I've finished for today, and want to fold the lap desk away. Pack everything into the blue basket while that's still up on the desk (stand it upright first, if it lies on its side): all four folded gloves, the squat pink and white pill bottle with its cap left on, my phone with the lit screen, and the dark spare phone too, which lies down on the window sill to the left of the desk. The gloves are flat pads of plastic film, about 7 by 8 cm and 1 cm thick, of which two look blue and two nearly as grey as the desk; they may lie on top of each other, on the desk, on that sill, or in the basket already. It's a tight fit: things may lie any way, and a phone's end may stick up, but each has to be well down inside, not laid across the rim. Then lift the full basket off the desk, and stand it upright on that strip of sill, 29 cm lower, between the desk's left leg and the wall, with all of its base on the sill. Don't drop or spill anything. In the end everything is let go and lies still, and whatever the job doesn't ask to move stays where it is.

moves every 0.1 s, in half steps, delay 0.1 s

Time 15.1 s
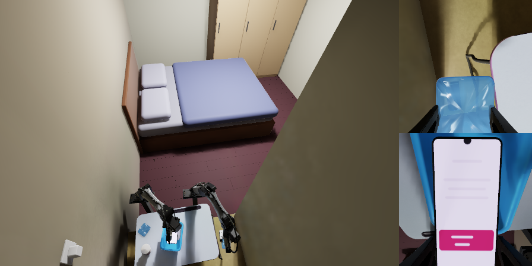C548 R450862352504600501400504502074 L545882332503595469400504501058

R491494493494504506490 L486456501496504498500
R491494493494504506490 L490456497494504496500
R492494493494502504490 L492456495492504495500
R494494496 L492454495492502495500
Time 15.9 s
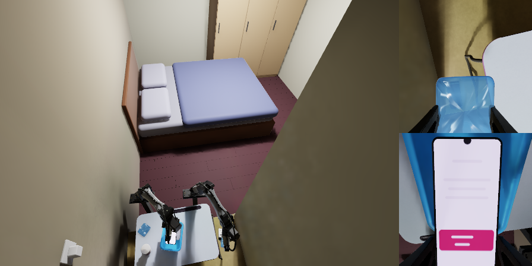C548 R448862351501600499400501504074 L544875332504594467400506504058

R502494500 L500510502
R500494500 L500508502
R500494500 L500508502
R500494500 L500508502
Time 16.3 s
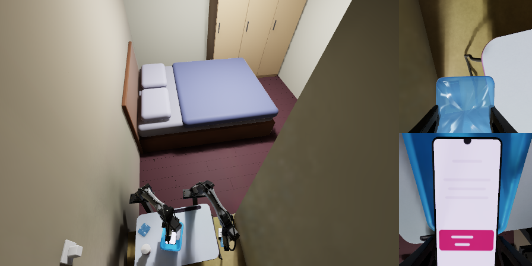C548 R448862351501600499400501504074 L543875332504595468400505504058

R500494500 L500508502
R500494500 L500508502
R500494500 L500508502
R500494500 L500508502
R502496500 L500508502
L500508502
L500508502
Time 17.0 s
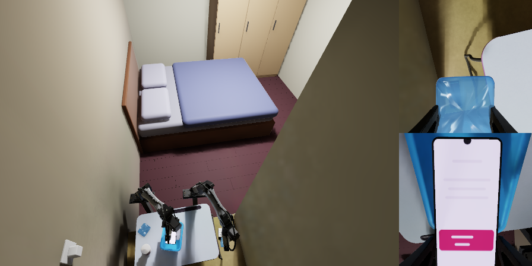C548 R448861351501600498400501504074 L543875332504595468400505505058

L500508502
L500508502
L500506500
L502504500
L502504500
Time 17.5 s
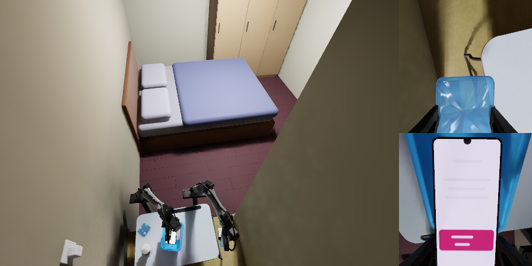C548 R448861351501600498400501504074 L543875332503595468400505505058

hold
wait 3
R504520496502498502490
R507540492502496504490
R505568486502496506490
